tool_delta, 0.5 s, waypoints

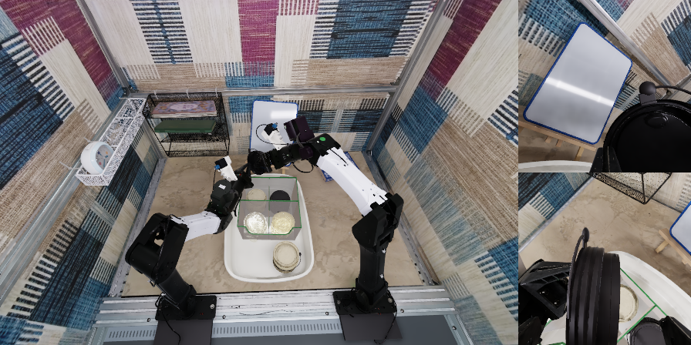R 12 591 551, -69 65 32, 63 32 71, 92. L -56 633 566, 38 -8 92, 70 -63 -34, 2. Camera 891, -2 77 64, 100 2 0

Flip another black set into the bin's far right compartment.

R501501500500501500497 L498498500500499500498
